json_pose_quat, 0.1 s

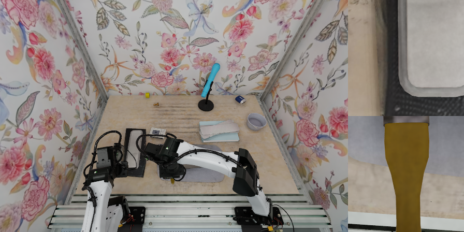R 142 82 115, 0 -2 -100, 10 -99 1, 17. L 191 328 93, 49 2 -87, 2 -100 0, 39. Camera -124 67 863, 64 1 -77, 0 -100 -1
{"right": {"position": [0.142, 0.082, 0.115], "rotation": [0.008, 0.999, 0.052, -0.002], "gripper": 0.017}, "left": {"position": [0.191, 0.328, 0.093], "rotation": [0.005, -0.967, -0.011, -0.256], "gripper": 0.039}}

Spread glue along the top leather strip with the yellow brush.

{"right": {"position": [0.142, 0.081, 0.109], "rotation": [0.007, 0.999, 0.051, -0.002], "gripper": 0.012}, "left": {"position": [0.191, 0.327, 0.093], "rotation": [0.006, -0.967, -0.012, -0.255], "gripper": 0.038}}
